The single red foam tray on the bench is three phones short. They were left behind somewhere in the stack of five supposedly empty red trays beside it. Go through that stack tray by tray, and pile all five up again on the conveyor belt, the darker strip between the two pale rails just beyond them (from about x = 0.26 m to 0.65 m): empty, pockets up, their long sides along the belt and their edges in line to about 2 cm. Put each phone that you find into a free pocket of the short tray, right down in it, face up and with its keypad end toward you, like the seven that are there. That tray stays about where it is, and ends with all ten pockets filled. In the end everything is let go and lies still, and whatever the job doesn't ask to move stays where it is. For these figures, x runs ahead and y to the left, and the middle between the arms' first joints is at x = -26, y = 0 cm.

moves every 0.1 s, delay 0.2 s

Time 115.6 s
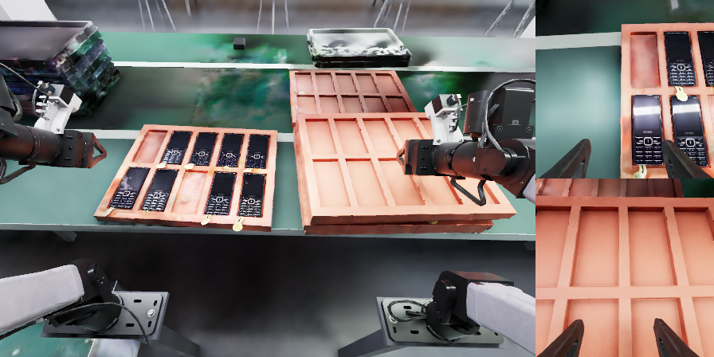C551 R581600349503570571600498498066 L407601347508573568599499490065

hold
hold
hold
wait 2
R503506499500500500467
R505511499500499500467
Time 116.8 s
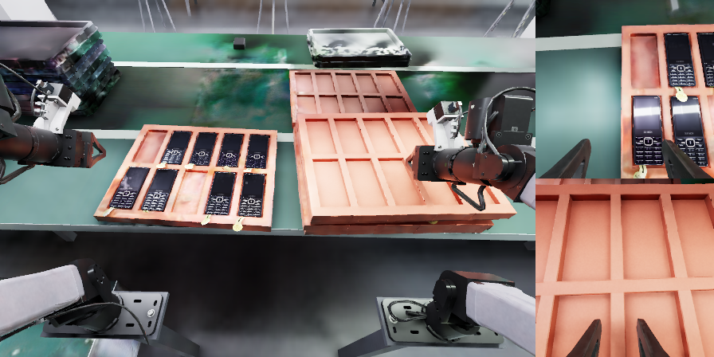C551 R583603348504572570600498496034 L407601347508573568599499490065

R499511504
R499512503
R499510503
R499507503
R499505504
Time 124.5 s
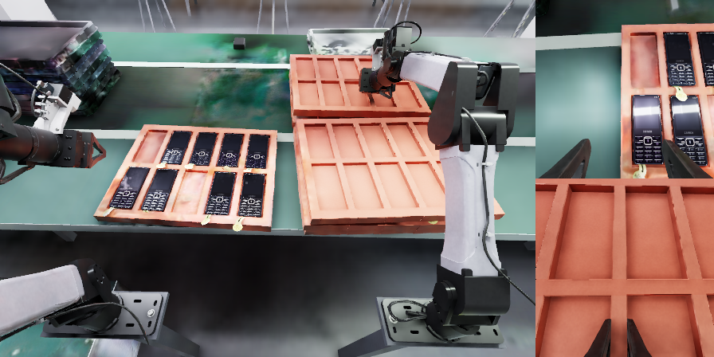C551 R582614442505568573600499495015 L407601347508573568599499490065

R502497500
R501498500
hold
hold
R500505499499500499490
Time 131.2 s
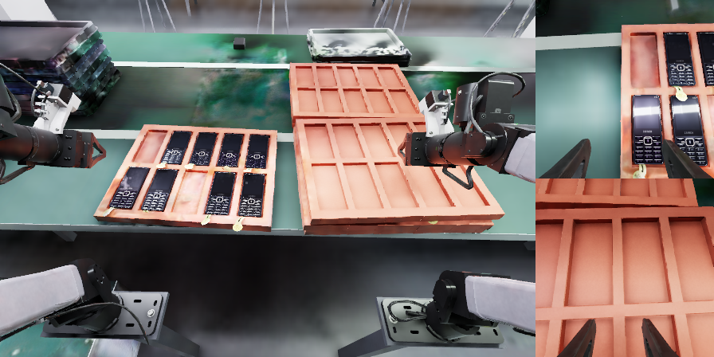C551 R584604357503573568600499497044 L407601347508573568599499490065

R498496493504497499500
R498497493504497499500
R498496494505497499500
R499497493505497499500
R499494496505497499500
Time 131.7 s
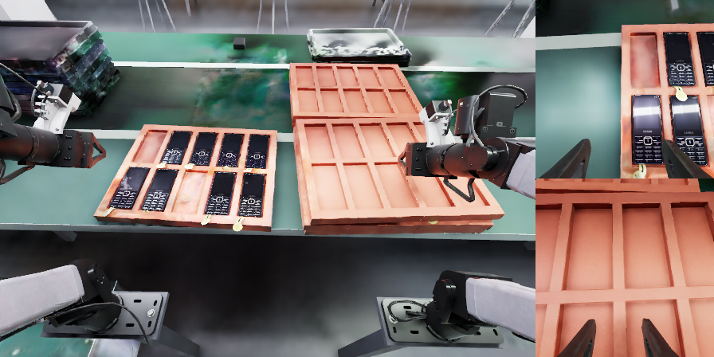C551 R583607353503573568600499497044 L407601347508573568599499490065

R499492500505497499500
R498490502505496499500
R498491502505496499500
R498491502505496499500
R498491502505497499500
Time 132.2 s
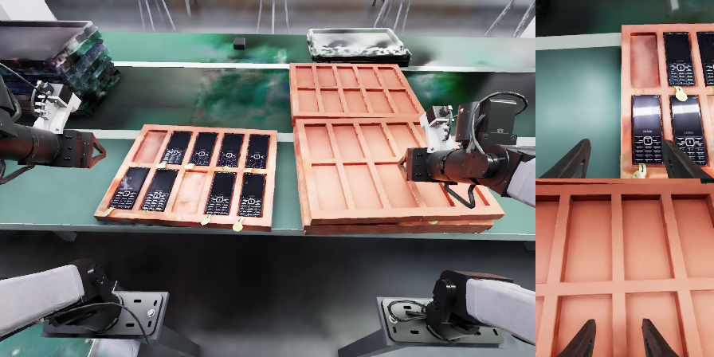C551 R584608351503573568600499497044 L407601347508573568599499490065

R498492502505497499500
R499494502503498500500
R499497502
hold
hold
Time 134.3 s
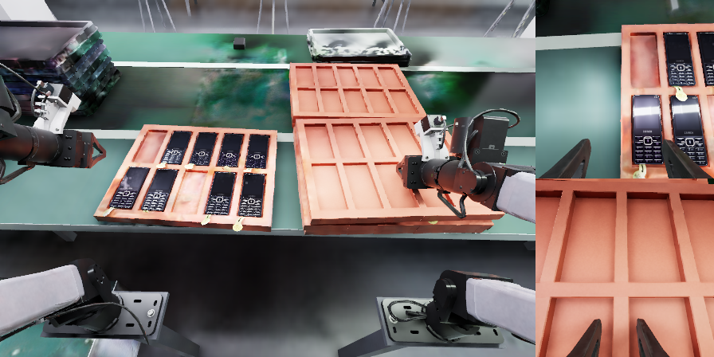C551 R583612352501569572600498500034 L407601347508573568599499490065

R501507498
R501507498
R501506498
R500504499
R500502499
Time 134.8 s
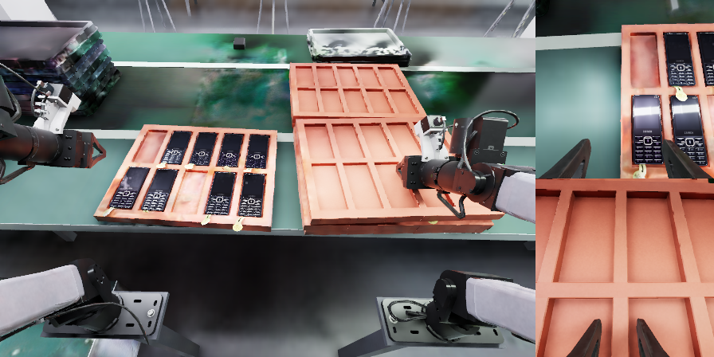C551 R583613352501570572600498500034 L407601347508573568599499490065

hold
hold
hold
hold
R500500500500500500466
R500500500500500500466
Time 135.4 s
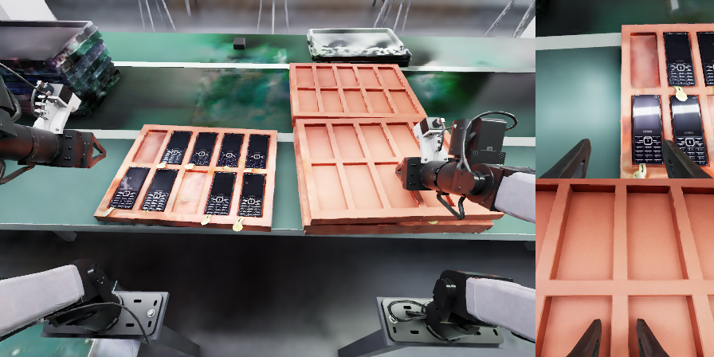C551 R583614352501570571600498500034 L407601347508573568599499490065

R500500500500500500486
R500500500500500500486
R500500500500500500485
R500481500503500500490
R500463500505500500490
R499445513507500500490
R500430529510501500490
R499438546511501500490
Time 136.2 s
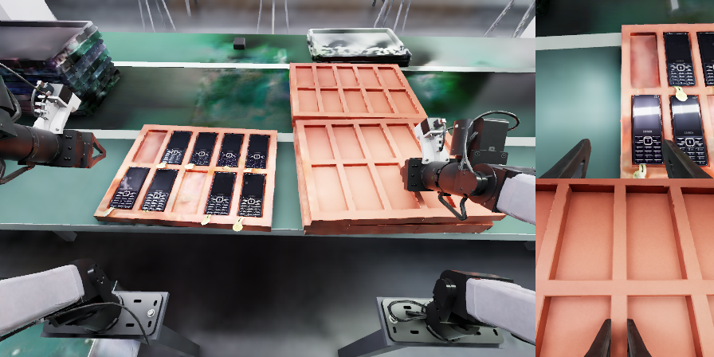C551 R583613350501571570600498500015 L407601347508573568599499490065

R500458550508502500490
R498479546504502501490
R499482549505503501490
R500473556509504500490
R500466563512504500490
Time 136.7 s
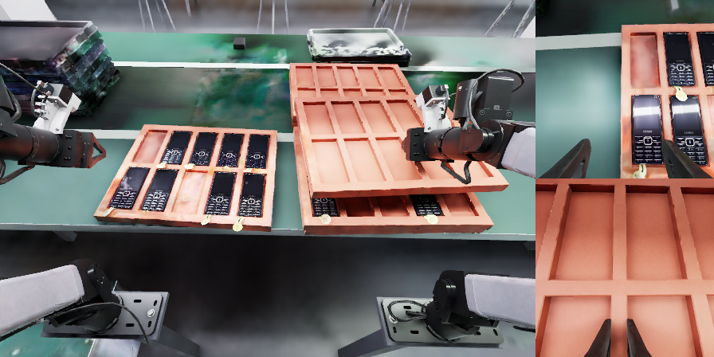C551 R583604363500571570600498502015 L407601347508573568599499490065

R500465565513505500490
R500467564512505500490
R500469563511505500490
R500470550511504501490
R500471550511504501490
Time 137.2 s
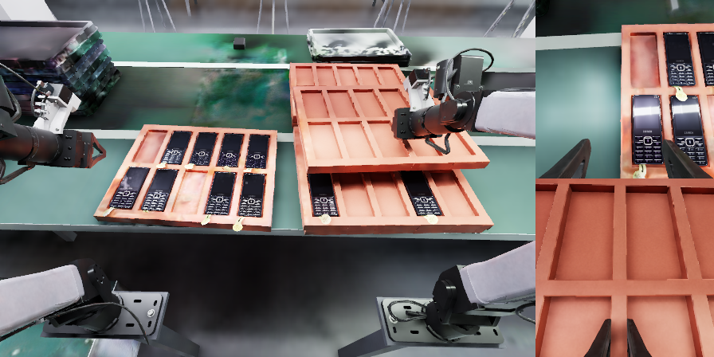C551 R583604381501572570600498500015 L407601347508573568599499490065

R499471551510504501490
R499472560510504500490
R499473547509504500490
R498475544508504501490
R498477546507504501490
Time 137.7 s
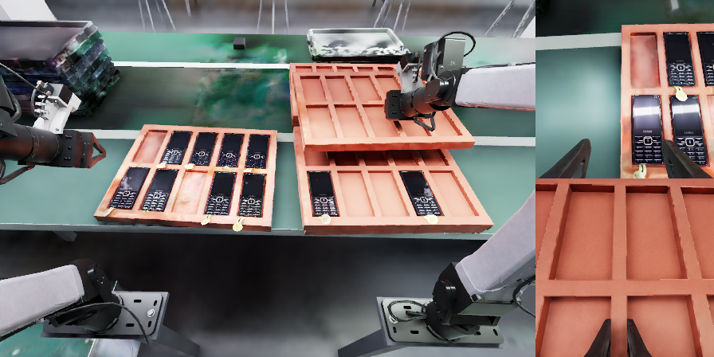C551 R583603397502570572600498499015 L407601347508573568599499490065

R498477550507504501490
R498481551506504501490
R497484549504504501490
R497484542504504501490
R497488542504504501490
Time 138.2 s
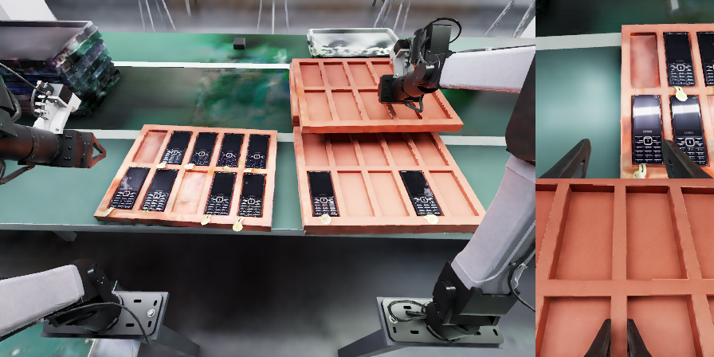C551 R583602412503568574600498498015 L407601347508573568599499490065

R497491543503504501490
R498490538503504501490
R498493535503504500490
R497494529502504500490
R497493531503503501490
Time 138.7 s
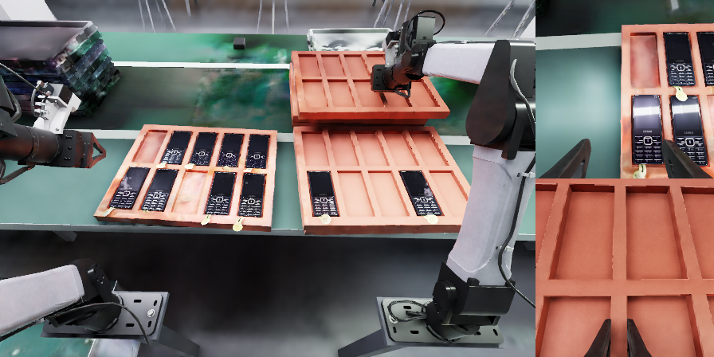C551 R583604427503568573600498497015 L407601347508573568599499490065

R497492525503503501490
R497492521503503501490
R497491518503503501490
R497489519504503501490
R497489517504503501490
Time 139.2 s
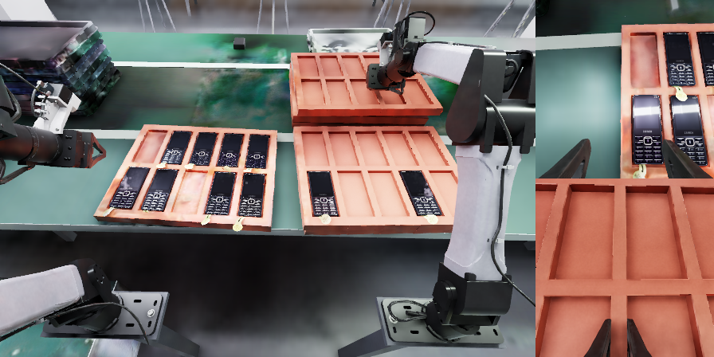C551 R583608435504569572600497497015 L407601347508573568599499490065

R497489517504503501490
R496489516504503501490
R496488517504503501490
R496488515503503501490
R496486512504503501490
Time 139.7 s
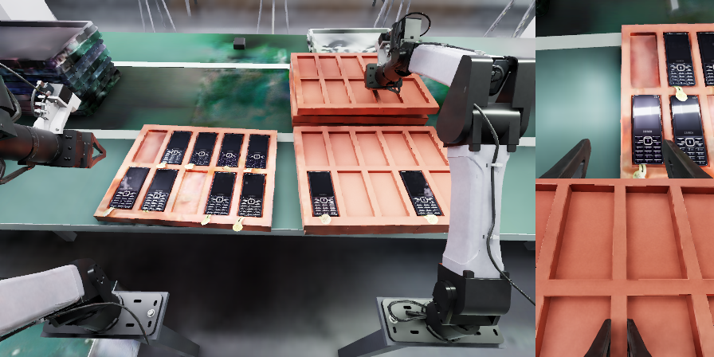C551 R583610439504569572600497497015 L407601347508573568599499490065

R496486509504503501490
R496486507504503501490
R496486507504503501490
R496486507504503501490
R496485507504503501490
R497486507504502501490
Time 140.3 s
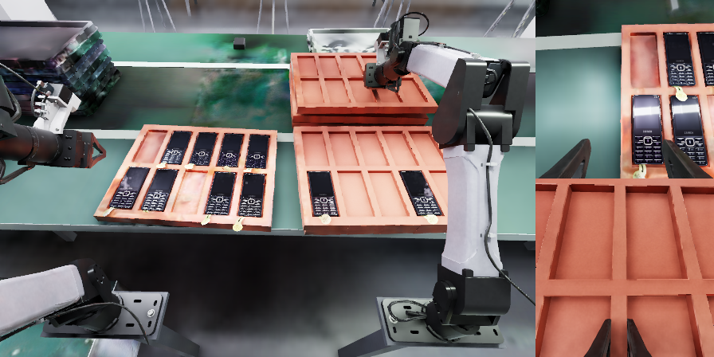C551 R583610440504569572600498497015 L407601347508573568599499490065

R498488506503502500490
R501494504
R502500502
R502504499
R501505498
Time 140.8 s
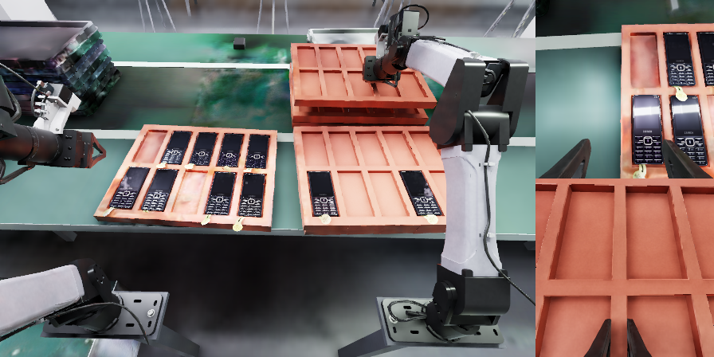C551 R582605442505566575600498494015 L407601347508573568599499490065

R500503499
R500502499
hold
hold
hold
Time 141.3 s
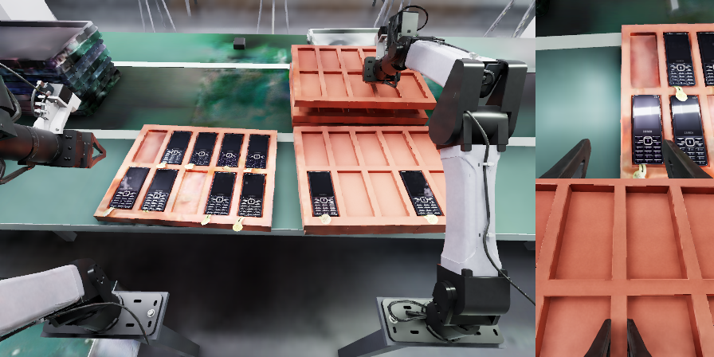C551 R583606442506567574600498494015 L407601347508573568599499490065

R500507499
R500512499499499500490
R500516499498499500490
R500518499
R500519499498499500490
R500518499
R500516500499499500490
R500516501
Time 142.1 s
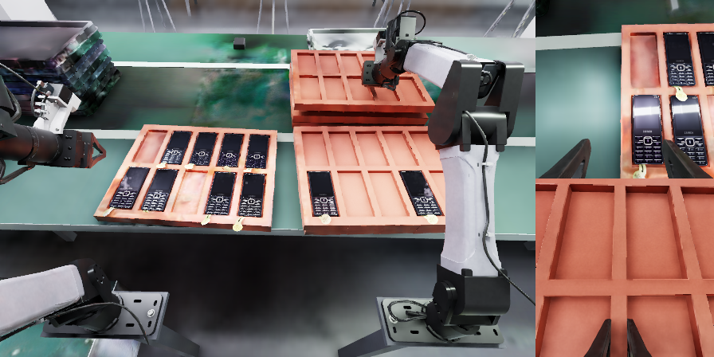C551 R583610441506569572600498494015 L407601347508573568599499490065

R500513501499499500490
R501511501
R501508501
R501504501
R500502501
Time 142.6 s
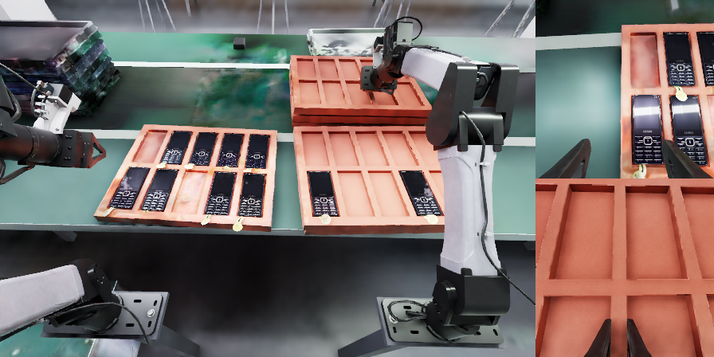C551 R582614441506571570600498494015 L407601347508573568599499490065

R500502501
R500502501
R501502501
R501502501
R500502501
R499503500
R500503499
R500503499
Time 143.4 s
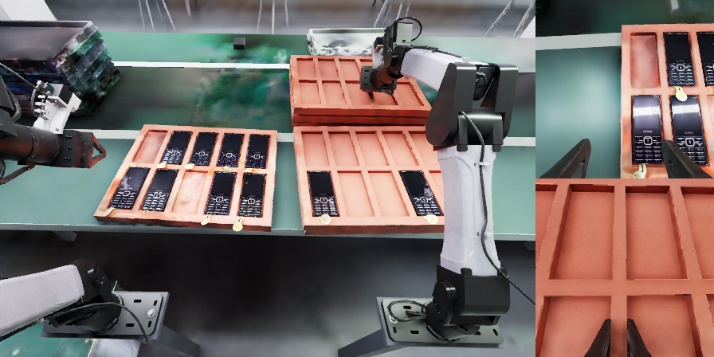C551 R583614442506570571600498494015 L407601347508573568599499490065

hold
hold
hold
R500500499500500500540 L515500499
R499500499500500500540 L530501498
R499501499500500500540 L533501497
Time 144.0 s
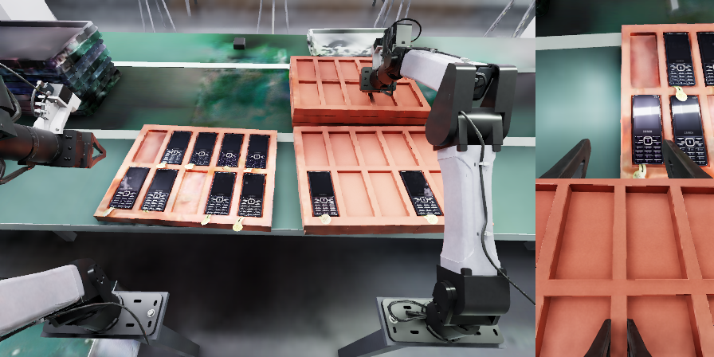C551 R582614442506570571600498494019 L407601347508573568599499490065

R500503496498500500514 L535504496499497500500
R500503496497500500509 L532506495498493500500
R500502496 L524507496497493500500
R500487493499500500500 L519505496498492501500
R500472489501500500500 L516505497498491501500
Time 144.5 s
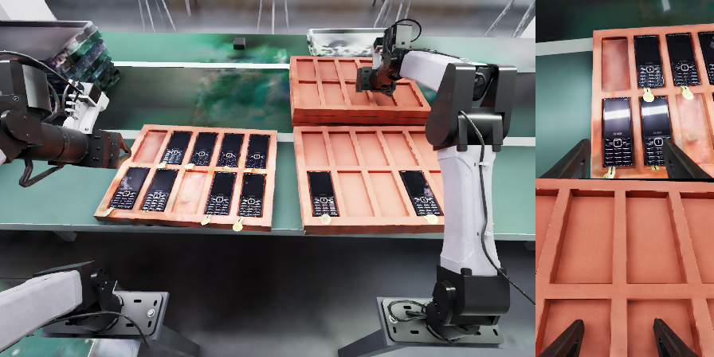C551 R582614442506569572600498494066 L423600346513572568599498484065

R500463488502500500500 L519505496499493501500
R500449481504500500500 L522505496499494501500
R501439477506500500500 L522506496499493502500
R501441476506500500500 L520505496499493502500
R502449471505500500500 L522505497499492502500
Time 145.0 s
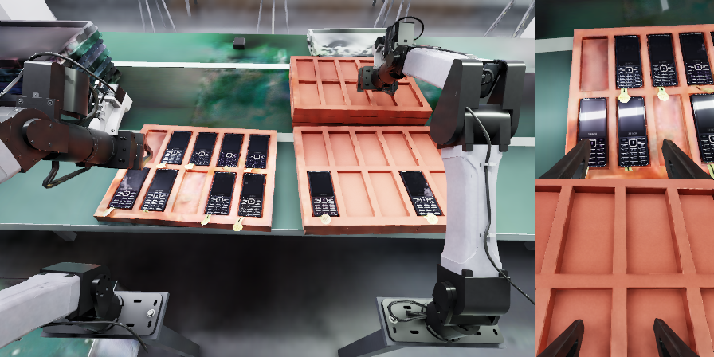C551 R582611439506570571600498494066 L434600345512573568599497485065

R503462464502500500500 L524506497499491502500
R503474469 L519506498499492502500
R504476469502500500500 L520504499499491502500
R506477466502500500500 L522500501500491503500
R506478465 L524498502501492503500
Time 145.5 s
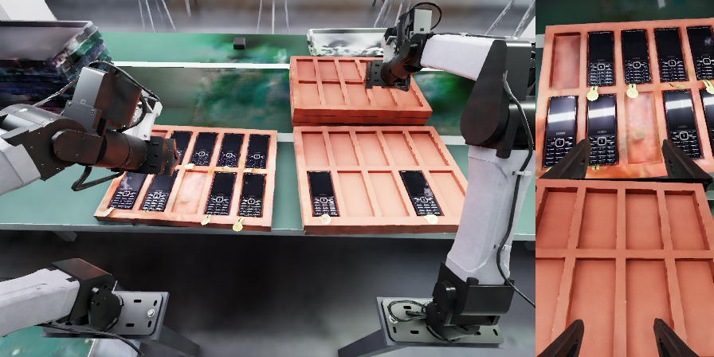C551 R582602426505571570600498495066 L447602343513574567599496485065

R507473467503500500500 L528495502502492502500
R507472468504500500500 L529494503503491502500
R506476466503500500500 L533495502503492502500
R506480464503500500500 L535495502502492502500
R506482465503499500500 L534495502503491502500
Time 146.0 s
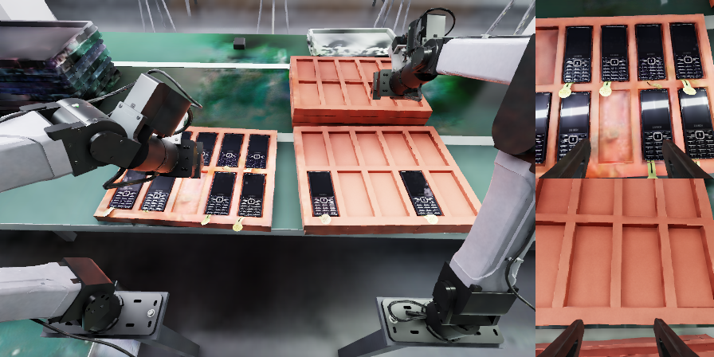C551 R583602411505575566600497495066 L462603341511575565599497487065

R506485465502499501500 L536495502503492502500
R505483478504500501500 L522496502503492503500
R504485477504500500500 L522497502503492503500
R504488473503500500500 L525497502503493504500
R505491465 L535497500503494504500
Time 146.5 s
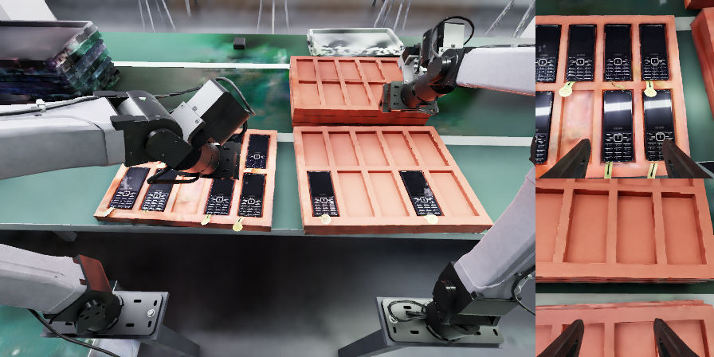C551 R585601397505577564600497496066 L478603341510575565599496489065

R505487476504500500500 L524498500503495504500
R505488477504500500500 L523498500503494504500
R504491476504499500500 L525498501503494504500
R504496467 L536499500503495504500
R504492476503500501500 L524500499503496505500
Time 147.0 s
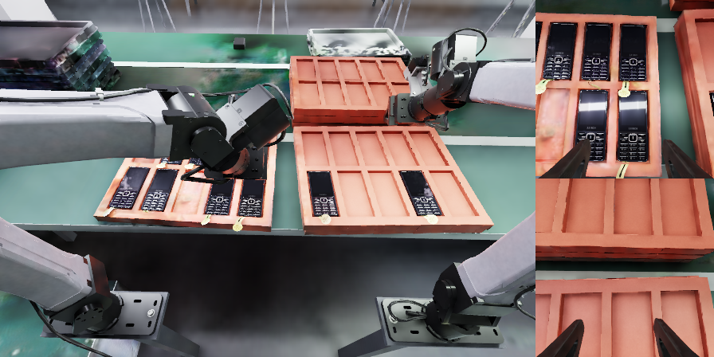C551 R586603385505578563600497496066 L491603340509576565600495492065

R503491477504500501500 L522501499503496505500
R504493474503499500500 L524500499503495506500
R504499465 L532500500503496506500
R504499462 L535502498503496506500
R504500461502499500500 L531504497503496506500
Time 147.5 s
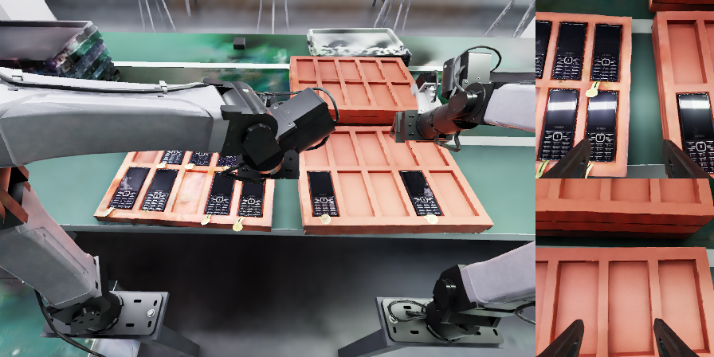C551 R587606373505578562600497496066 L506602340509576565600493494065

R503500465 L525504498503496507500
R504501465501499501500 L526509498503496507500
R503504463 L526514498503496508500
R502506461499499501500 L526518497503497508500
R500504471 L514516497503497508500
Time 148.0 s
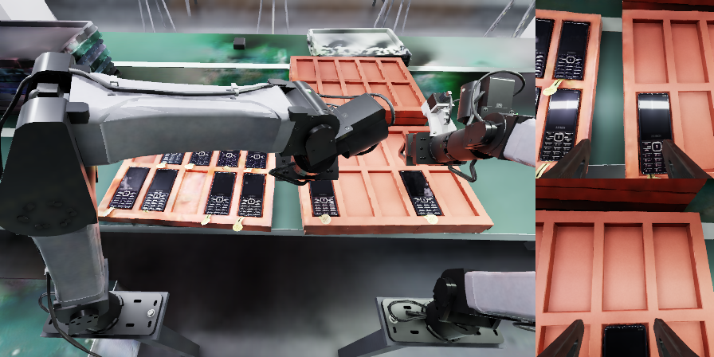C551 R589608359505578563600497496066 L523603339509576565600491495065

R499503476 L507517498504498508500
R499503479498499501500 L504516500504498507500
R499505477497499501500 L507517501505498506500
R499504479 L508518500504498506500
R499504481 L507516500505499506500
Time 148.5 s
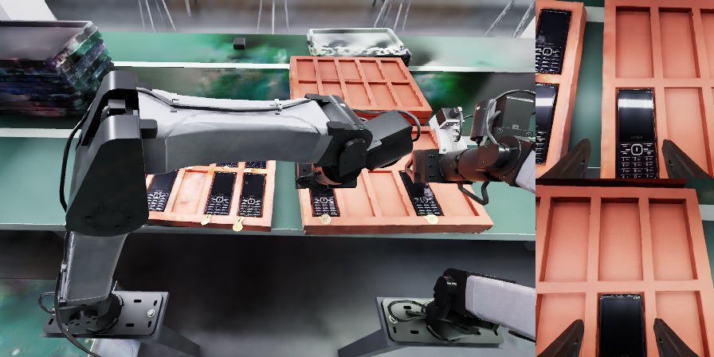C551 R590610349505578563600497496066 L531608338507576564600493497065

R499504483 L506513501505499505500
R498503485 L505511501505499505500
R498502486 L506510501505499504500
R498503486 L506511501505499504500
R498502486 L506512501505499505500
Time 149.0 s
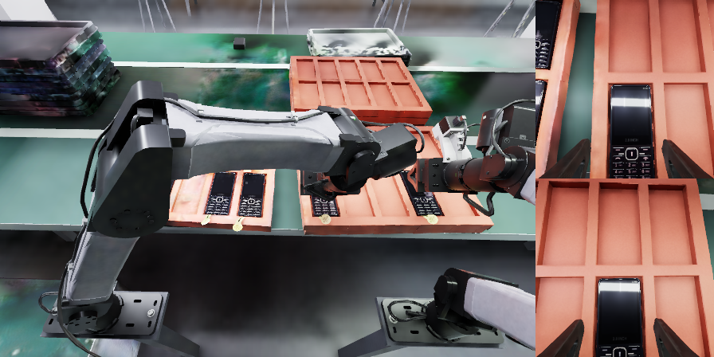C551 R591611344505578562600496497066 L533613338506577563600495497065

R498502488 L505509501505499504500
R498501491 L503507501505499504500
R498501493 L500505501505499504500
R498501494 L500505501505499504500
R498501494 L500505501505499504500
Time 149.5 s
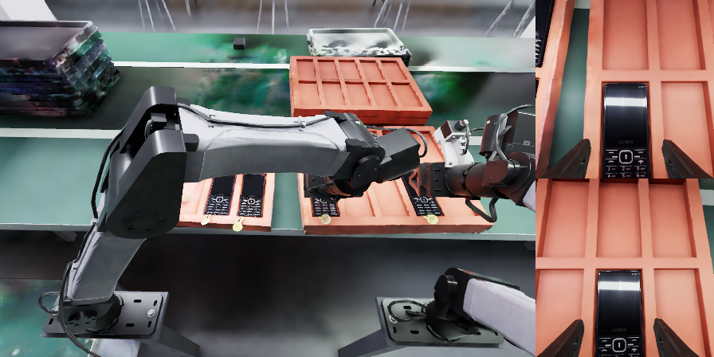C551 R591611342505578562600496497066 L535615338506577563600495497065

R498501494 L500505501505499504500
R498501494 L500504501505499504500
R498501496 L499502501504499503500
R499501498 L499500502502499502500
L499498502
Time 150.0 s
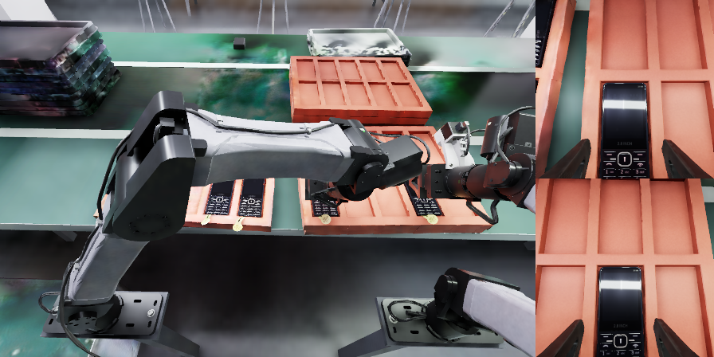C551 R590612341504579561600497497066 L536616338504575566600497497065

hold
L496502499
L495503499
L496503499
L497503499
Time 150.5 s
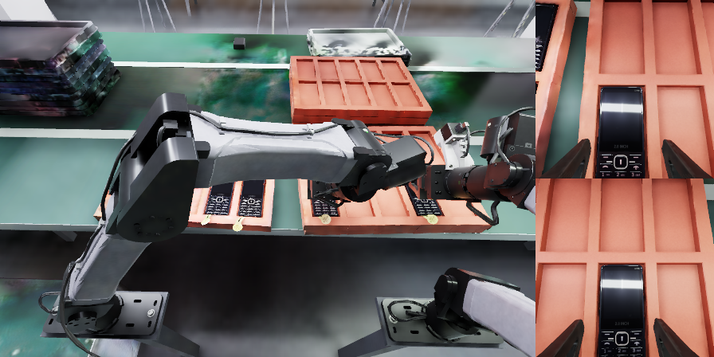C551 R590612341504579561600498497066 L536615338504574568600497498065

L498502499
L499502500
hold
hold
hold
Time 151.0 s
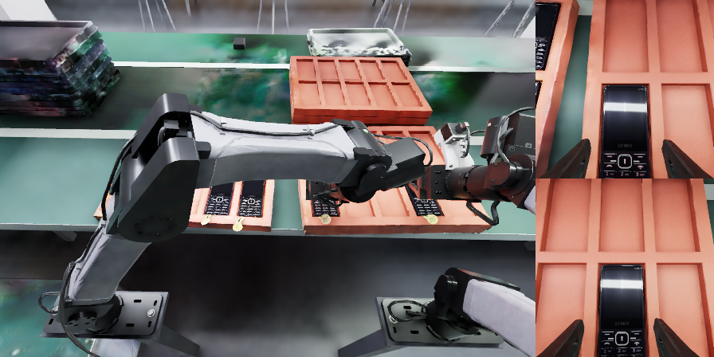C551 R590612341504579561600498497066 L535616338502574567600499498065

R501506501 L500507500
R501512501 L500513500
R501515502 L501517501
R502512505 L501520501
R503507508 L503518501
R503505509503499499500 L504515501
R502504509503499499500 L504514501500501497500
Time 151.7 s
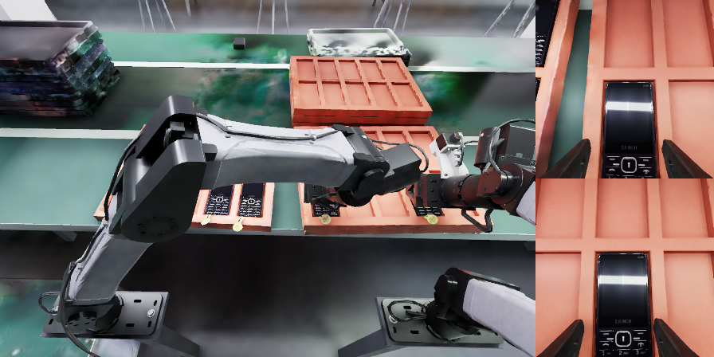C551 R590617339503581558600498497066 L534619338500575567600501498065

R502505508503499499500 L504514502
R502505508503499499500 L504514501
R501504507 L505509502
R501503506 L504507501
R501501505 L503507501
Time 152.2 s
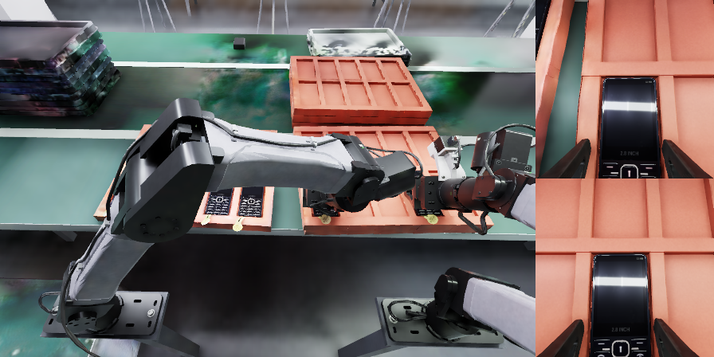C551 R591620340503580560600498497066 L535623338501574567600501498065

R501501504 L502507501
R500502504 L502507501
R500502504 L502507501
R500501503 L502505501
R500501502 L502503501
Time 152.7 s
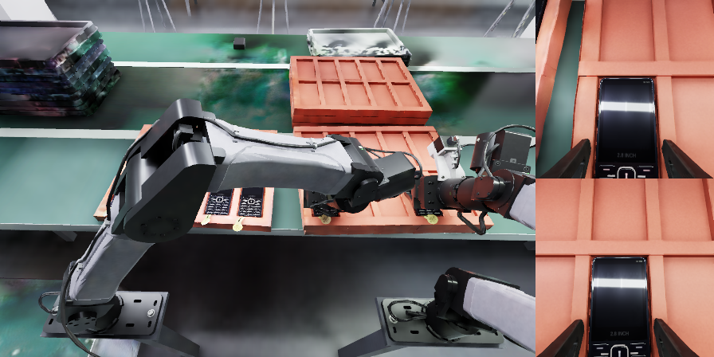C551 R591620341504580561600498497066 L535623338502574567600500498065

L502502501
L502502500
L502502500
L502502500
L502502500
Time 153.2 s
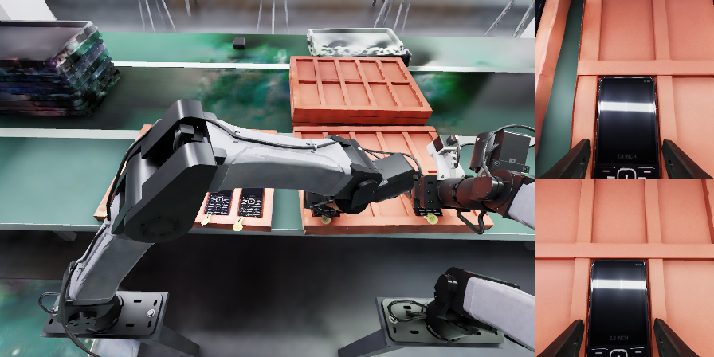C551 R591620341504579561600497498066 L535624338502574567600500498065

L502502500
L502503500
L502502500
L502502500
R500500500500500500460 L502502500500500499460
R500500500500500500460 L502502500500500499460
R500501499499500500460 L500502500500500500460
R500501499499500500460 L500502500500500500460
R500501499499500500460 L500502500499500500460
R501490500504501499490 L501489500500500497490
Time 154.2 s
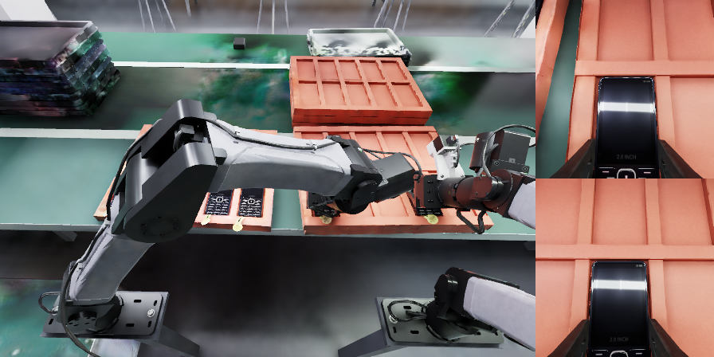C551 R591620341503579561600497498055 L535624338502574567600499498055

R501480502508500498490 L502475501502500494490
R502466504514500497490 L502454501502500492490
R502452507518500495490 L501433501503500490490
R497445506515500497490 L487430501502501491490
R492444504509500499490 L474430501502501493490
R493450504506501500490 L468441501502500495490
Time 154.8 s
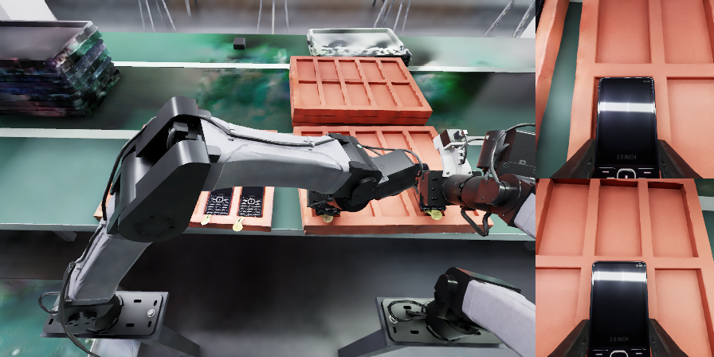C551 R591613341506572569600494497055 L536620338505574567600496497055

R483456505506502502490 L460459501502500498490
R475467501505503504490 L455476499501501501490
R478474500504504504490 L463482498
R481474502505506504490 L467477501501501497490
R483473504507508504490 L469472503503501494490
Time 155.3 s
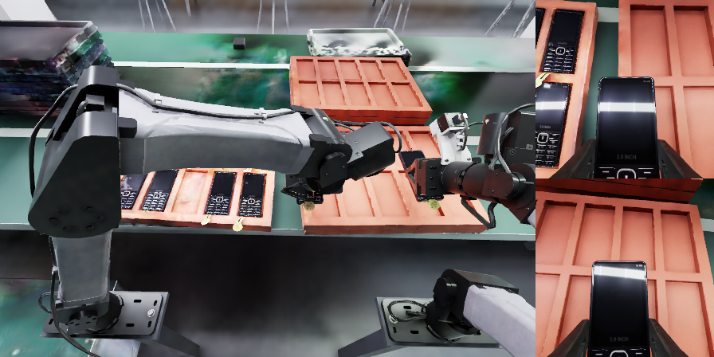C551 R582604341500571570600496504055 L522611337505575566600496496055

R483472506508508504490 L468473502503501494490
R482472506508508505490 L466472503503501495490
R483472507508509505490 L466474503503502495490
R481472508508509505490 L463477502503502495490
R479472508508509506490 L460478502503502496490
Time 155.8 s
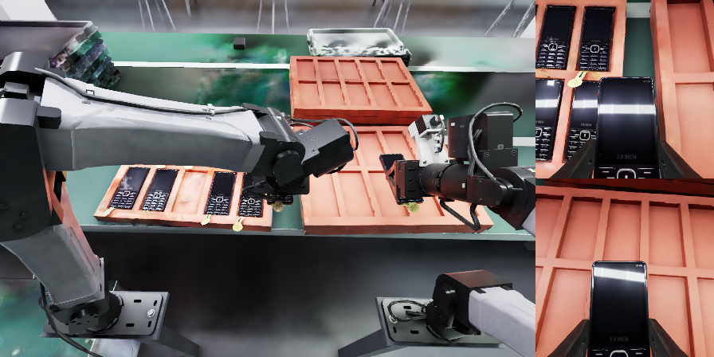C551 R572605340497573569600499505055 L508611337504576565600498496055

R479472509508509507490 L461478502503502495490
R478472510508509507490 L461479502503502495490
R475472511509509508490 L460481502503502496490
R471471512509509509490 L461482502503503496490
R469469513510509510490 L461483501503503497490
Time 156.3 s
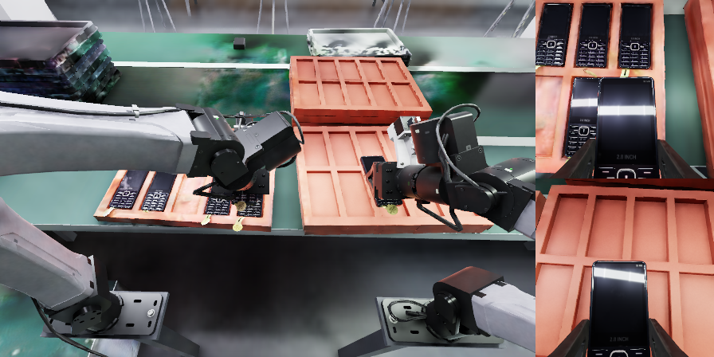C551 R561605339495574567600502506055 L489610337504577564600499495055

R467469515511510510490 L461484501503503497490
R466468516511510511490 L462484501503503497490
R465469516511510511490 L462485501503504497490
R467475516509510510490 L464493501503504497490
R468481515508510508490 L467500501503505497490
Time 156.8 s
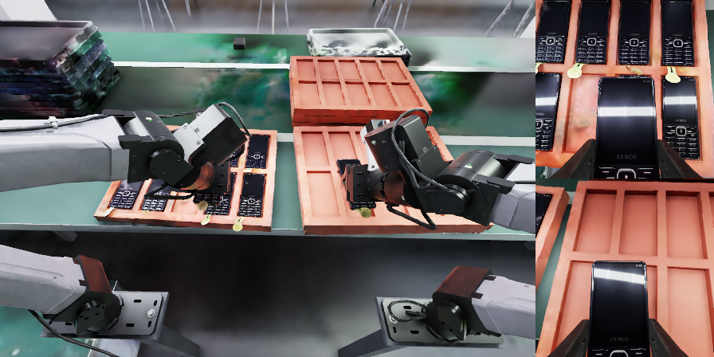C551 R547606338492574566600505506055 L470610337503578563600500494055

R471486515506509506490 L473504501503505498490
R478483515507509506490 L485499503504505497490
R485483515507508505490 L496497505505504496490
R489484515507508504490 L503498507506504495490
R490487514506507503490 L503500507506502494490
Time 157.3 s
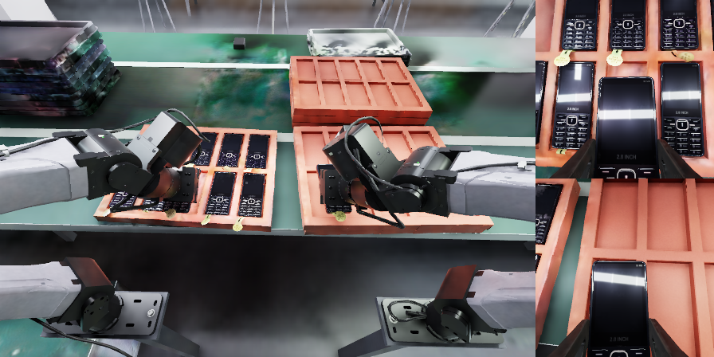C551 R537610338494576564600505503055 L455617335502580560600503493055

R491487514506506503490 L503498507506501494490
R491484514506505503490 L504495508506501494490
R491482514507505503490 L506492509507501494490
R491483514507505503490 L505492509507500495490
R491483513507505503490 L505493508506500495490
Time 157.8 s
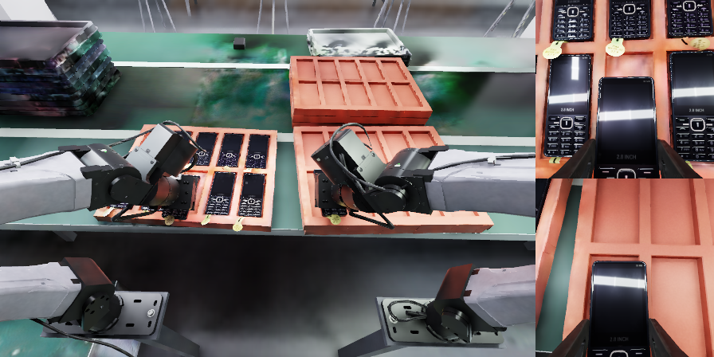C551 R536615338498578562600501501055 L454622335504580559599503490055

R491483513507505503490 L504493508506500495490
R491482513507505503490 L504492508506500495490
R492480514507505504490 L504490508505500496490
R492478514508505505490 L505488508505500496490
R493478514508505505490 L506487508505500495490
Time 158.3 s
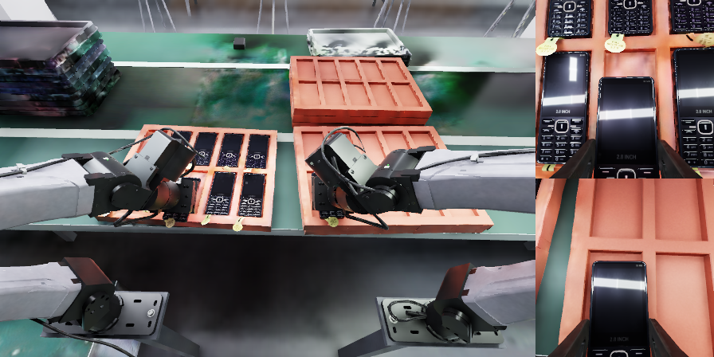C551 R535617338500580561600499501055 L453625335505580560599502490055

R493478513508505505490 L506487508505500496490
R494478513508505504490 L505487507505500496490
R494478513507504504490 L505488507504500496490
R495481511506504504490 L504488506504500496490
R497487507504503502490 L504489505504500497490
